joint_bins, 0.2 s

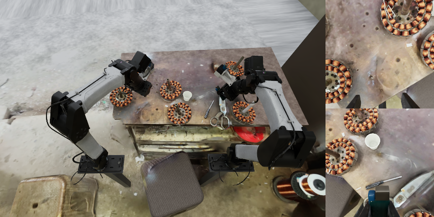R joints -3 70 64 -59 -24 -42, 281 -258 206, 41 39 -82, 69 -73 -1, 21. L joints -34 92 81 -56 -3 -1, 314 107 179, 34 -17 -92, -53 -85 -4, 50. Camera -198 22 862, 51 -1 -86, -1 -100 0

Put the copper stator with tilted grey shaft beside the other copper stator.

128 128 128 128 128 128 0 121 131 130 129 132 129 134
